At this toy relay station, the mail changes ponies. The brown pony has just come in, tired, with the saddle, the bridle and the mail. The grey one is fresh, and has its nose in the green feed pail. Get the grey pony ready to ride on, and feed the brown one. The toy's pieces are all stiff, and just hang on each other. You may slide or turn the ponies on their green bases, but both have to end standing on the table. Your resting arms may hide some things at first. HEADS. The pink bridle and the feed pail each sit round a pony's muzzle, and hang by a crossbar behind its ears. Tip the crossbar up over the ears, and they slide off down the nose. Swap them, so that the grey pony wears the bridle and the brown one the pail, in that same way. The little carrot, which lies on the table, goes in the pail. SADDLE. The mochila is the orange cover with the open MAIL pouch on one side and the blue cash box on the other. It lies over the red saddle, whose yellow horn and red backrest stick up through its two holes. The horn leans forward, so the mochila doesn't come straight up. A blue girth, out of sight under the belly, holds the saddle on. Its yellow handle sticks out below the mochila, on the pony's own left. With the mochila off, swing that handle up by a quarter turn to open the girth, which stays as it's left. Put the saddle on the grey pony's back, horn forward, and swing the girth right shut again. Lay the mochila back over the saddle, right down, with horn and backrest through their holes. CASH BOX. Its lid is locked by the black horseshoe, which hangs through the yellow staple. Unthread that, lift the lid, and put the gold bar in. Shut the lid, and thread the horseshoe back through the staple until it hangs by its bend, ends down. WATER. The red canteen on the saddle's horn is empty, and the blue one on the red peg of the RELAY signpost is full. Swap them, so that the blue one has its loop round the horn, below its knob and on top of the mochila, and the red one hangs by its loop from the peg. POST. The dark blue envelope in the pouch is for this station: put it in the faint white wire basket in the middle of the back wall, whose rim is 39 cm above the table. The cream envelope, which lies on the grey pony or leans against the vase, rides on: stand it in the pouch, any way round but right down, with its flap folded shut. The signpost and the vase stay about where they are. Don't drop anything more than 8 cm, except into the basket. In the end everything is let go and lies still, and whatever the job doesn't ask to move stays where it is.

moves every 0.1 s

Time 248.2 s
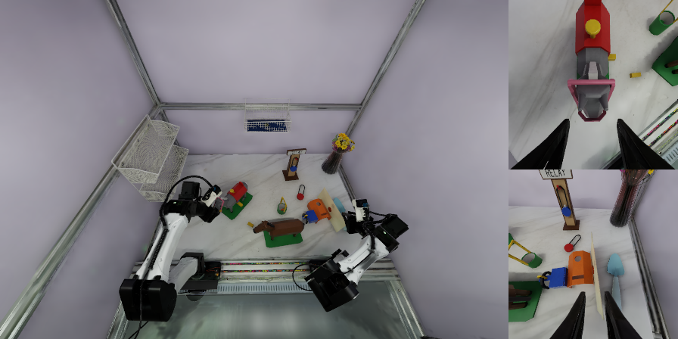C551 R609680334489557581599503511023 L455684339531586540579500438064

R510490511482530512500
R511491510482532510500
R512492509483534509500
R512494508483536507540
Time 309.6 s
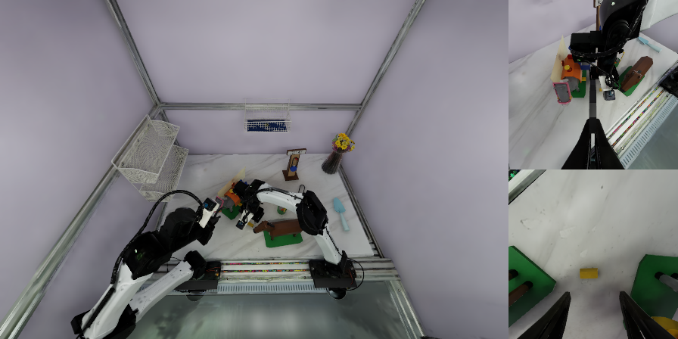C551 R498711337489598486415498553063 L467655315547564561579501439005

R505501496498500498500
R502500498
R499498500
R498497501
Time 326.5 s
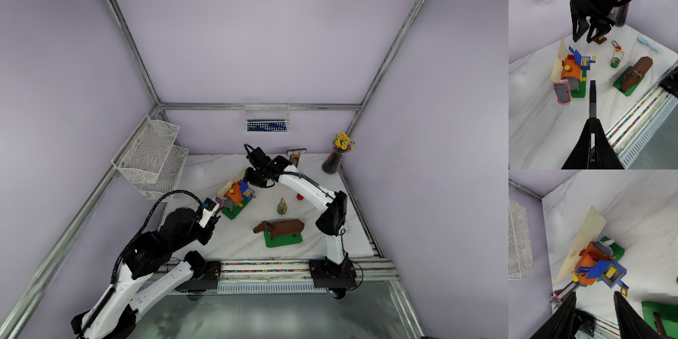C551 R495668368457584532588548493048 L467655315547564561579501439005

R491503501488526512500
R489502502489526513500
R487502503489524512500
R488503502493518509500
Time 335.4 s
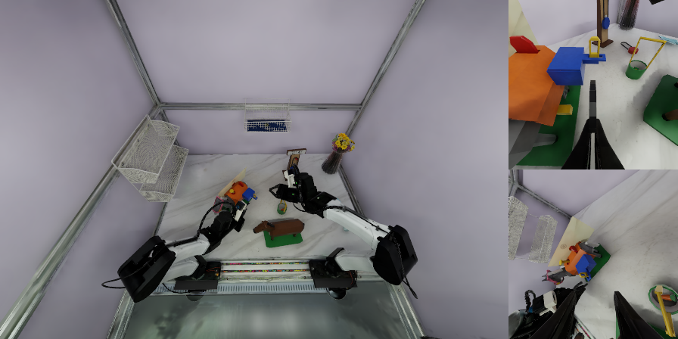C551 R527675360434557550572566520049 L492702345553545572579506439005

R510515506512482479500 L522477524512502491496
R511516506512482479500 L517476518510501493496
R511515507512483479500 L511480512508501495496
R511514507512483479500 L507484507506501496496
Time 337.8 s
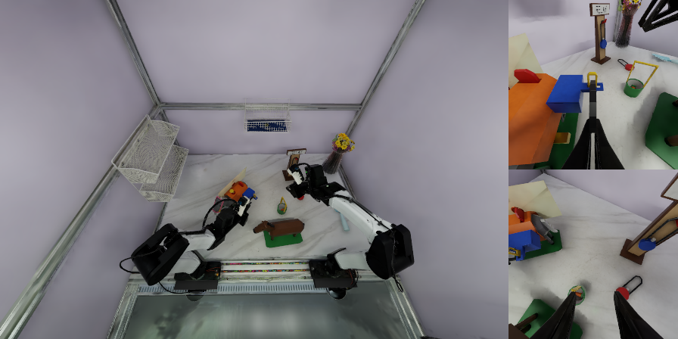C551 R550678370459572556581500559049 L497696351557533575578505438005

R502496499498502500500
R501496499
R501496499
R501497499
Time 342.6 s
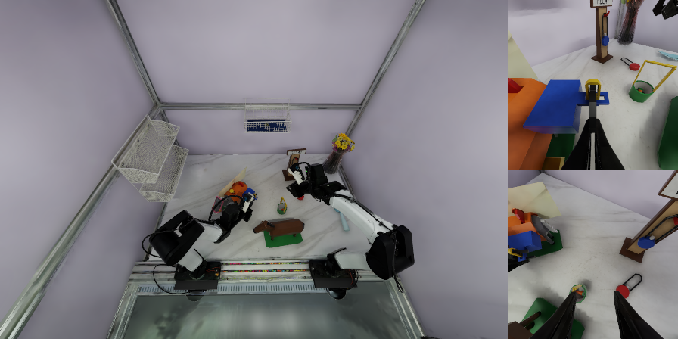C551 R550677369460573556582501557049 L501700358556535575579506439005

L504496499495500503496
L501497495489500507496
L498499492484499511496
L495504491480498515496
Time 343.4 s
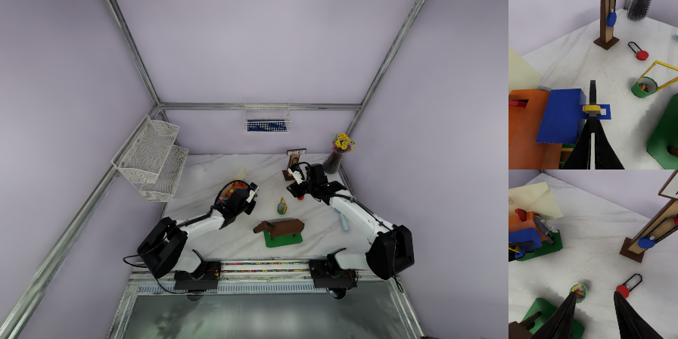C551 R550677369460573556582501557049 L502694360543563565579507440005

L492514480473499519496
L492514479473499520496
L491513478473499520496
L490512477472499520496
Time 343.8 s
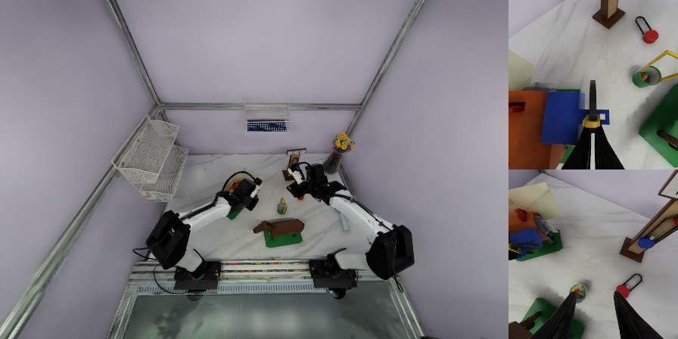C551 R550677369460573556582501557049 L502693360531581550579508439005

L489510476472498519496
L489508476472498519496
L488507476473498519496
L487506477473497519496
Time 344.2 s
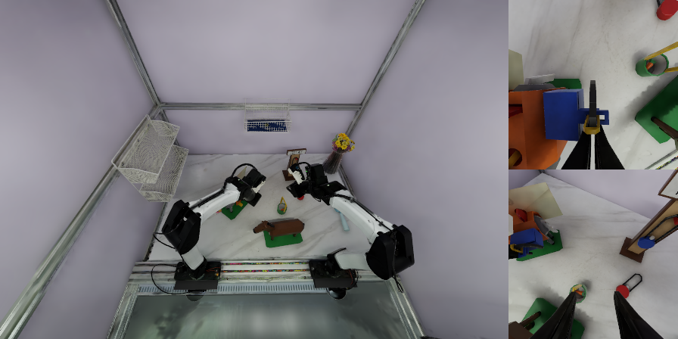C551 R550677369460573556582501557049 L502693359517593533578508438005

L486506477473497519496
L486506477473496520496
L485505478473496520496
L485505479479497516496
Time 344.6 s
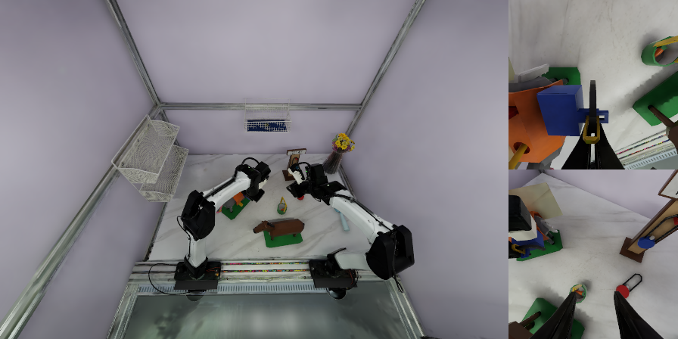C551 R550677369460573556582501557049 L502692359502599514578507438005

L486505481486498511496
L487504481491499507496
L489503483492499506496
L489503484493499506496
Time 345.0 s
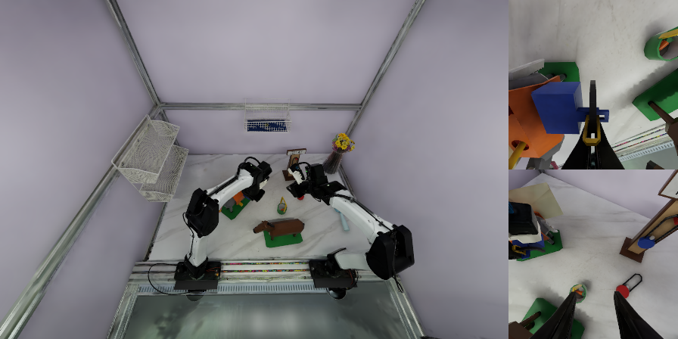C551 R550677369460573556582501557049 L502693358499600510578507438005

L490503485493499506496
L490503485493499505496
L490503485493499505496
L491503486494499505496
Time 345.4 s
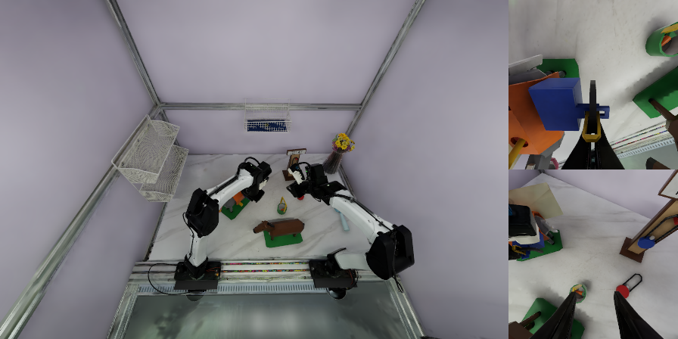C551 R550677369460573556582501557049 L500693357497600507578507437005

L493503489495499504496
L495502493497499503496
L497502496
L499501498
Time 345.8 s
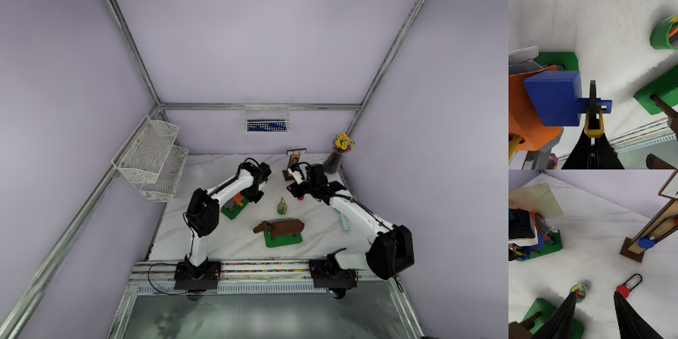C551 R550677369460573556582501557049 L499693355495600505578507438005

hold
hold
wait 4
L501501502
L502502504
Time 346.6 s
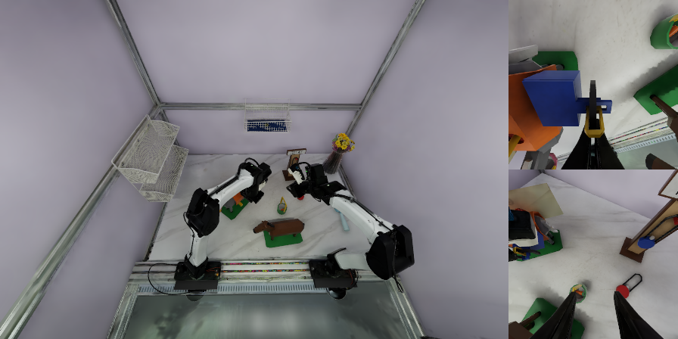C551 R550677369460573556582501557049 L499694355495600504578507438005

L503502506
L502500505
L502499505
L502498505
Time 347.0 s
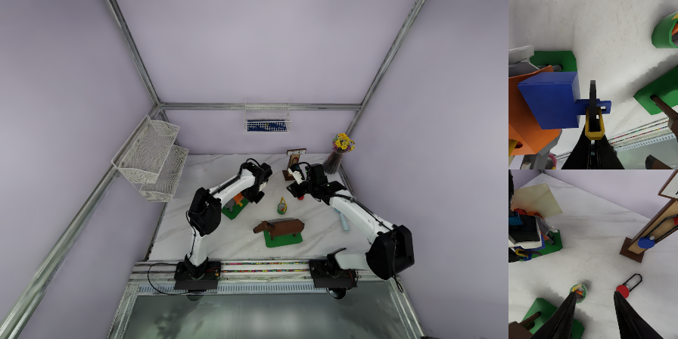C551 R550677369460573556582501557049 L500694355494600503578507438005

L502498505
L502498505
L502498505
L502498505
L502498504
L501498504
L501499502
L500499502
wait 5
L501498502
L502497503
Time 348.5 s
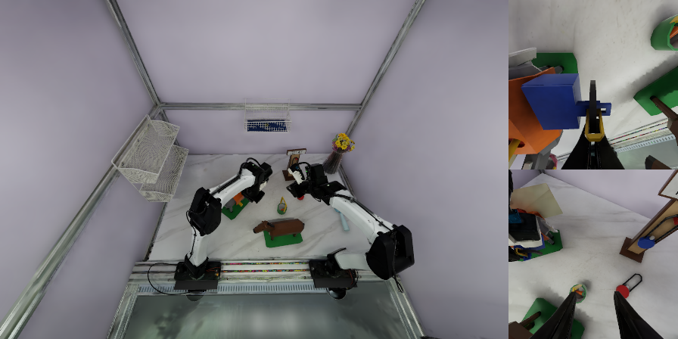C551 R550677369460573556582501557049 L500694356494600504578507438005

L502497503
hold
L499502498
L498503497
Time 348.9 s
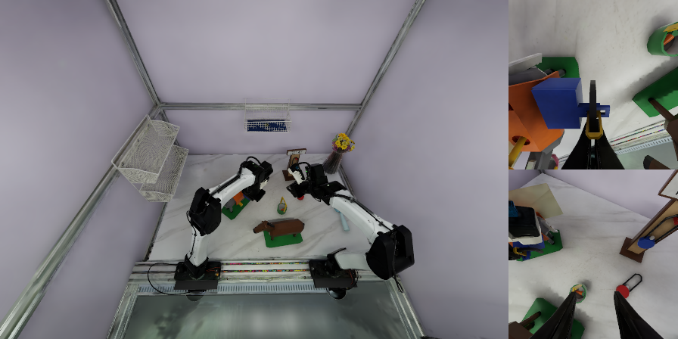C551 R550677369460573556582501557049 L501693357495600506578507438005

L498503497
L498502497
L498501497
L499501498
hold
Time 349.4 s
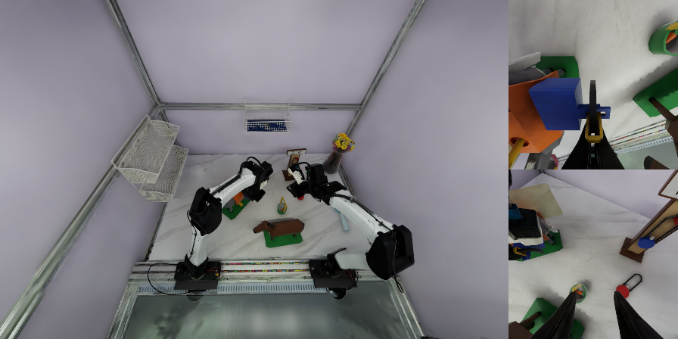C551 R550677369460573556582501557049 L501693357494600505578507438005

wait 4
L500501499
L499501498
L500502499
hold
hold
L499502498
L499502498
L499502498
hold
hold
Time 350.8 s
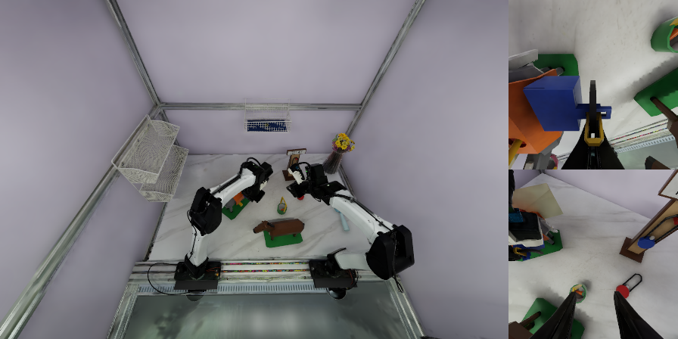C551 R550677369460573556582501557049 L500694356493600504578507438005

hold
hold
hold
L501498501
L501498501
L501498501
L501498501
L501498501
hold
hold
L501498501
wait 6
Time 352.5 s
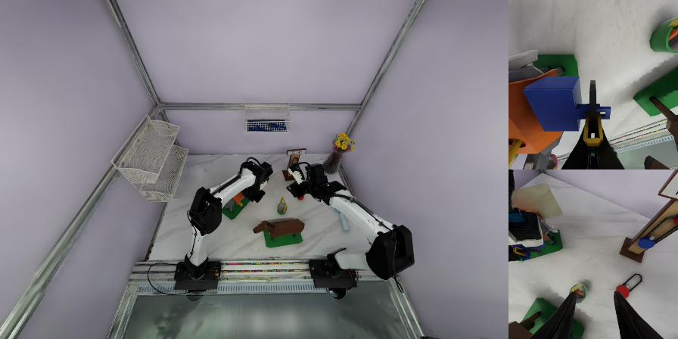C551 R550677369460573556582501557049 L501694356494600504578507438005

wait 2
L500500500500500500514
L500500500500500500508
L500500500500500500505
hold
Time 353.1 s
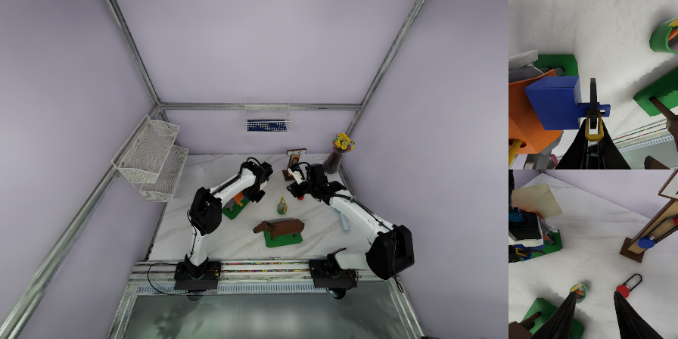C551 R550677369460573556582501557049 L501694356494600504578507438013

hold
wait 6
R503505504503503502500 L499493499
R506511509506505503500 L499486498
R511517516512508505514 L498475495
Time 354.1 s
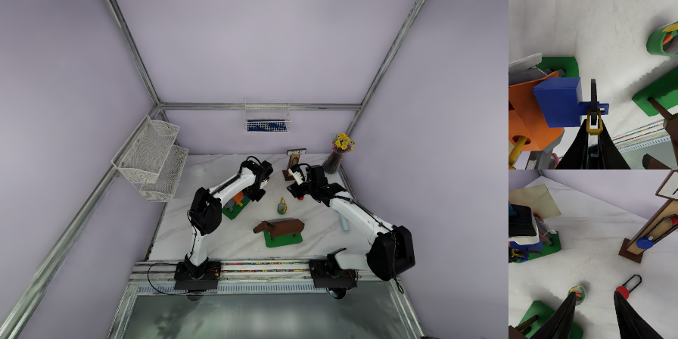C551 R551680370460571559583500556052 L501691357495600505578507438013

R515519523516511507514 L496467492
R516518530520513508508 L493467487500502498500
R515514535523514509500 L492469483500505496500
R514509538525515510500 L496474477503510492500
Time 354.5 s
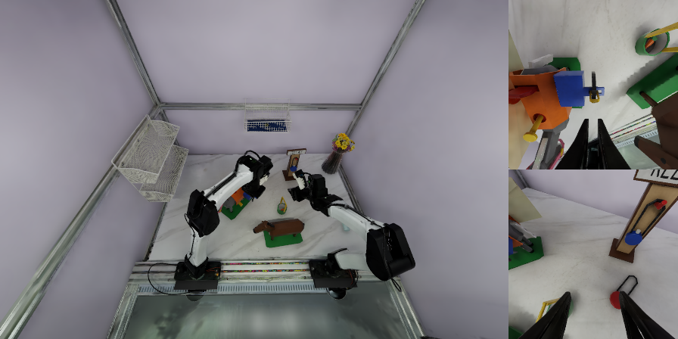C551 R557689375465560572589498545062 L501682356499600508577505437013

R514509539525515510500 L502476474505514488500
R515506538525515511500 L514481474507517485540
R515501537526514511500 L528483480510518482540
R514497536526513510500 L543490486511518482540
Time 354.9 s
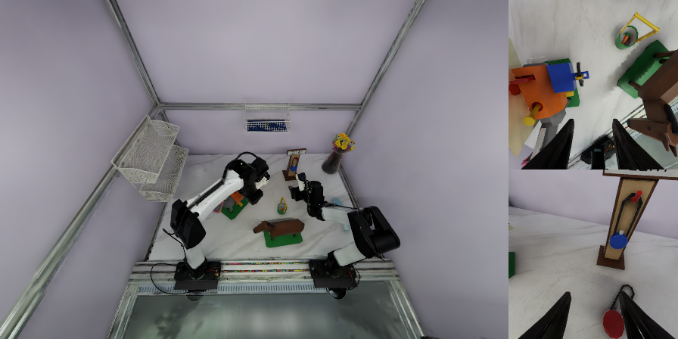C551 R561698385472544585595497532062 L502675347513598513568501427056

R513495534525512510500 L551495490511517483532
R511492528522510508500 L548498495509514485523
R511491529520510508500 L548504500509512486507
R510491532519509508500 L547507503509511486500
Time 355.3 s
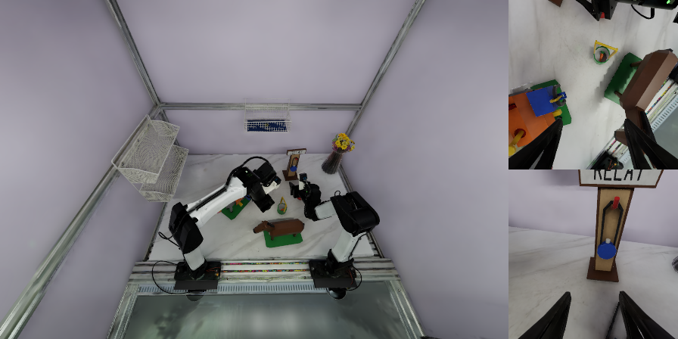C551 R564701393478528594597498523062 L515675344527595517558498418083

R510494537519510508500 L550511504509511486500
R508492529516508506500 L541509504507509489500
R504492528512505505500 L541515508508510488500
R502493529508504504500 L541523512508511486500
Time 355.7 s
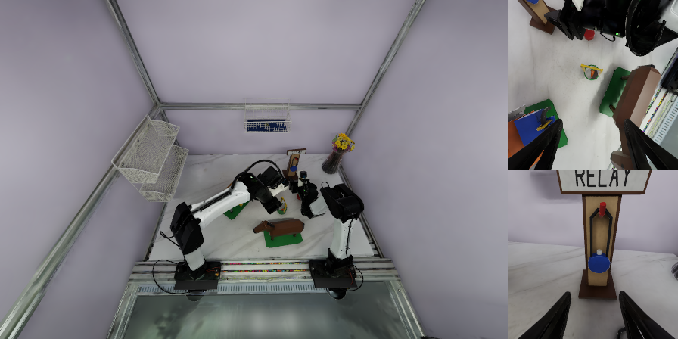C551 R565700403483515597599499517062 L525678345539590521550498414083

R501498528506503503500 L537526511508511487500
R502503517502502502500 L533525515509512484500
R503506505 L529520519511512482500
R503505501500501501500 L524515518511511483500
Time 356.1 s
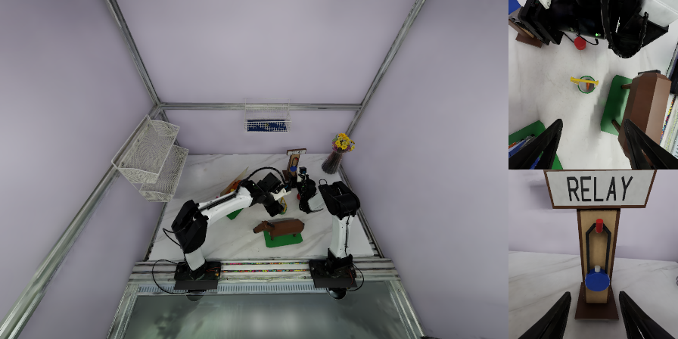C551 R565698409484510598599500516062 L531687347550584520542497409083

R502505500 L519510519510509484500
R502504500 L518506517509508485500
R502505500 L516507514508508488500
R502505500 L513509511506507490500
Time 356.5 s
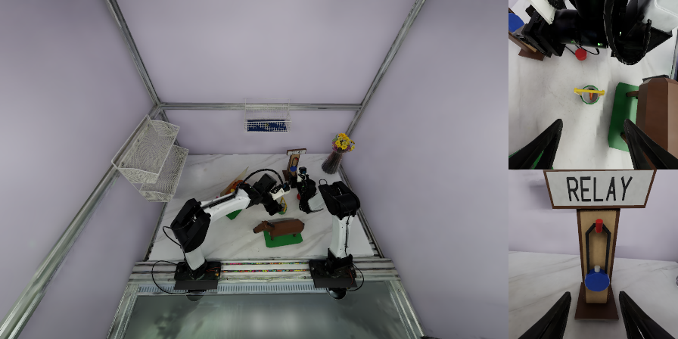C551 R565698409484510598599500516062 L534690351560577522536499407083

R502505500 L512510509505506492500
R502505500 L509512507504506493500
R502506500 L508512506504505493500
R501504500 L507512506504505493500
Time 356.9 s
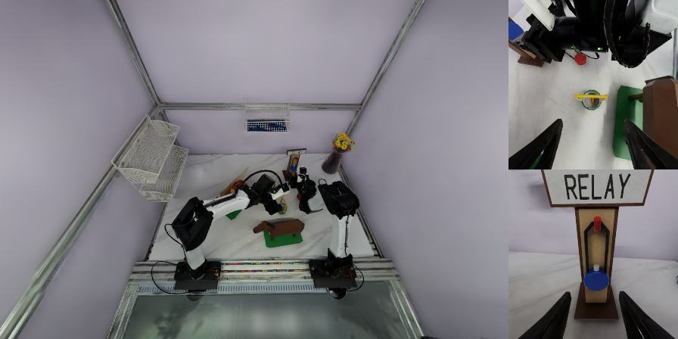C551 R565699409485510598599501515062 L535692353564574522533499406083

R501502500 L507511506503504494500
L507508505503504496500
L507506503502503497500
L506505501502503497500
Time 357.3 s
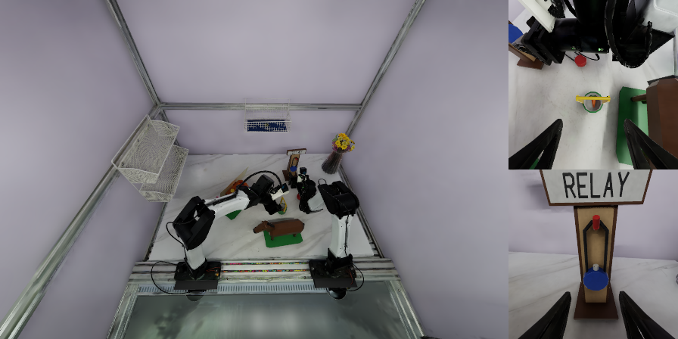C551 R566699409485510598599501515062 L536693354566572522531500405083

L505505501502502497500
L505505501501502498500
L504506501
L503506501
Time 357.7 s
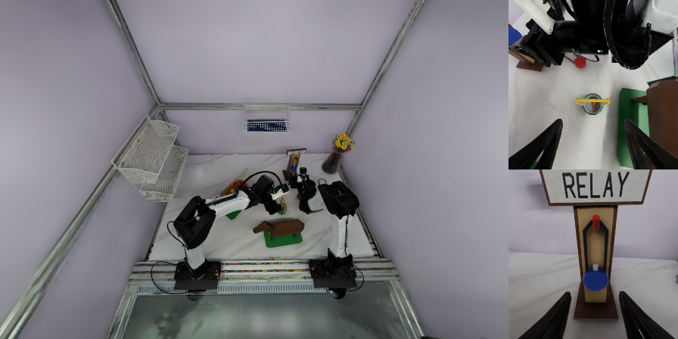C551 R566699409485510598599501515062 L536694354567571521530500405083

L502504500
hold
hold
hold
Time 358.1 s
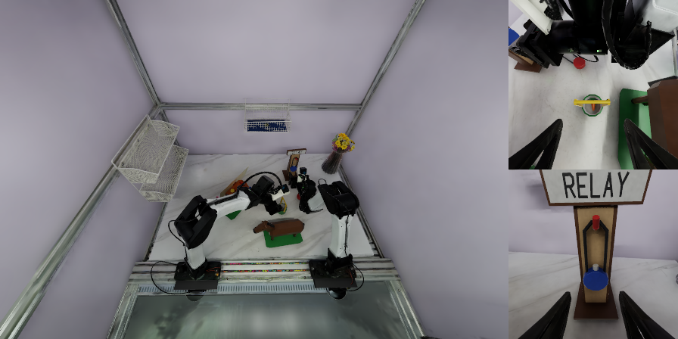C551 R566699409485510598599501515062 L537695354568570521530500404083

hold
hold
L507504502501500499500
L515507504
L520512506
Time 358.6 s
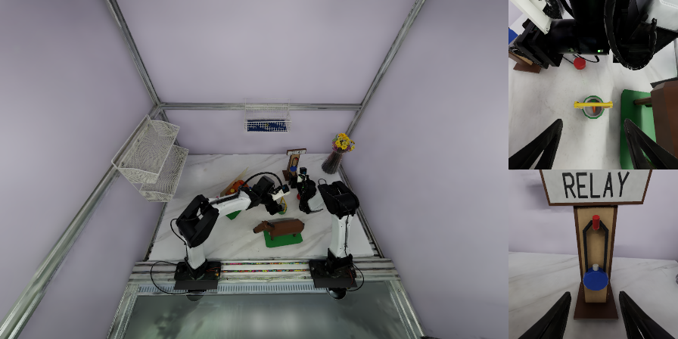C551 R566699409485510598599501515062 L538697355568570521529500404083

L520512507
L520503507503499498500
L519497507504498497500
L517494508504497497500
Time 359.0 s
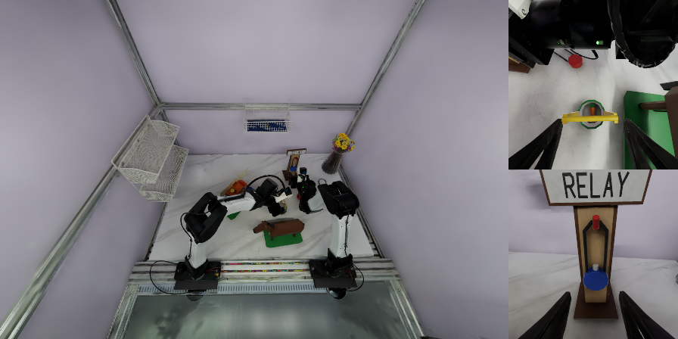C551 R566699409485510598599501515062 L542703355568571520528500404083

L516495508503497497500
L514497508502497498500
L511496507501497498500
L507496505
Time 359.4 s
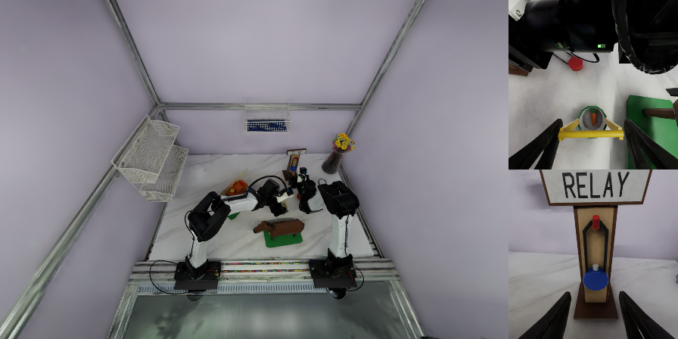C551 R566699409485510598599501515062 L544704356568570521528501404083

L503496504501498499500
L501497504
L501498503
L502498502
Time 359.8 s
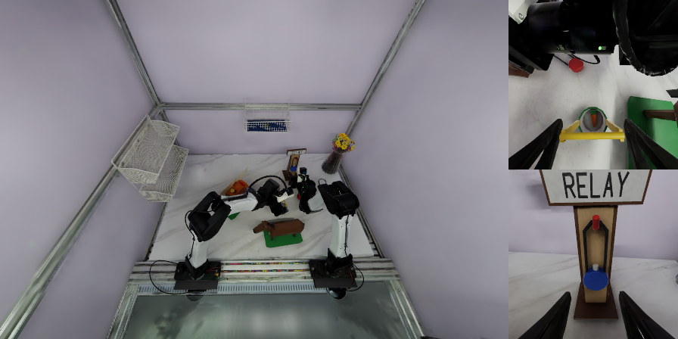C551 R566699409485510598599501515062 L544704357569570521529501404083

L502498501
L501499501
L501499501
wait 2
L501499501499498501460
L500499501499498501460
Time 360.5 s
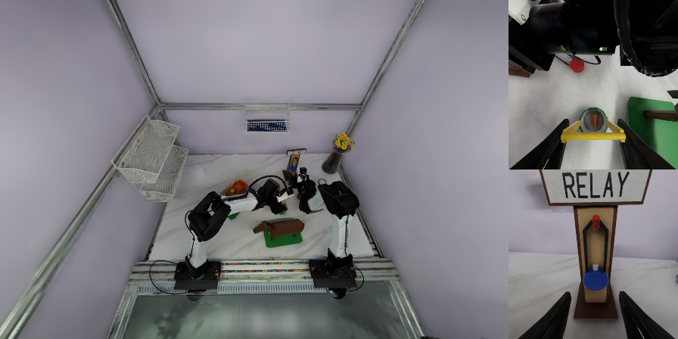C551 R566699409485510598599501515062 L544704357568570522529501404059

L500499501499499500460
L500499501499499500460
L500499501500499500460
L501499500500500500460
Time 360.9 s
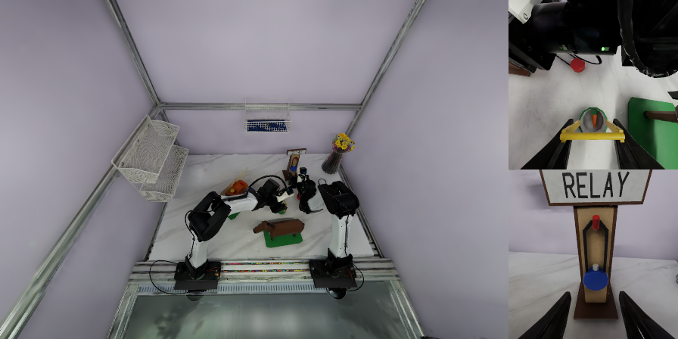C551 R566699409485510598599501515062 L544704357568570522530501405053

hold
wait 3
L499490500
L498481500
L497475500
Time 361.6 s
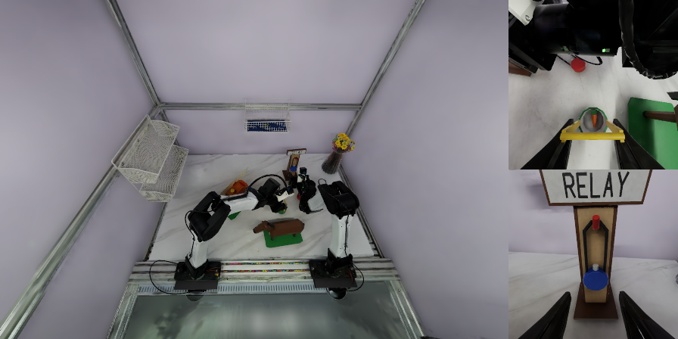C551 R566699409485510598599501515062 L544703357567571522530500405053

L497471499
L494466497
L492460495
L481459488502502499490
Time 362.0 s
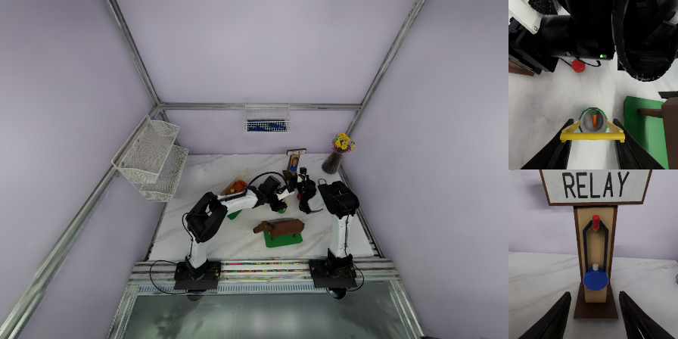C551 R566699409485510598599501515062 L543698356566572521530499405053

L471462482501503500490
L467470480500503501490
L461482476499504503490
L457492474499505504490
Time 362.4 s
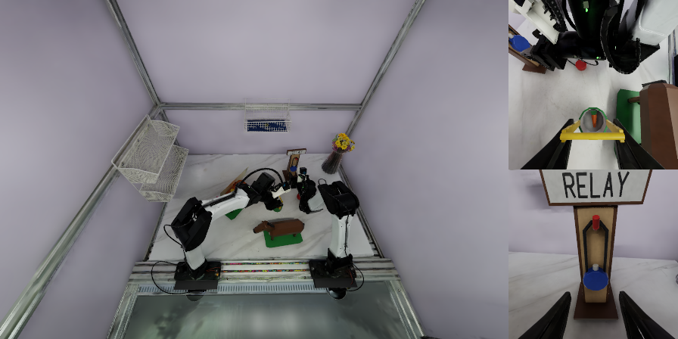C551 R566699409485510598599501515062 L535689353566572522531501405053

L454496473499506504490
L453495474500506503490
L455493475502507502490
L456495474502507502490
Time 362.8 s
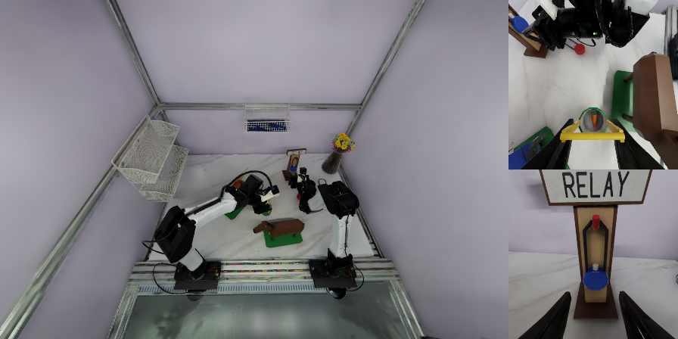C551 R566699409485510598599501515062 L520688347563575520529502404053

L457498473502507502490
L456500472501507502490
L457502472501507501490
L458503470501508501490
